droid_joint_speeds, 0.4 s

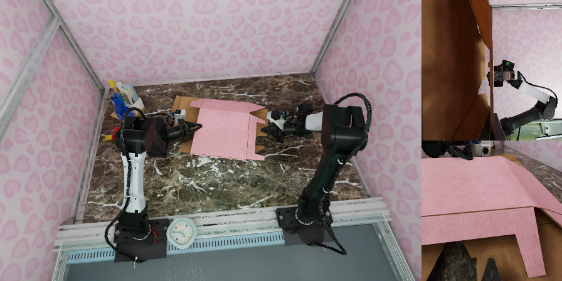R joints -11 113 54 -10 -64 -69, 374 -220 38, 32 86 -40, 94 -35 2, 0. L joints -11 138 56 82 67 -89, 410 63 55, 20 -98 0, -1 0 100, 2. Camera -164 39 869, 52 -2 -85, -8 -100 -3

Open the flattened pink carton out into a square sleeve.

[0.23, 0.08, -0.08, 0.50, 0.11, 0.41, 1.00, 0.00, 0.00, 0.00, 0.01, 0.00, 0.00, 1.00]
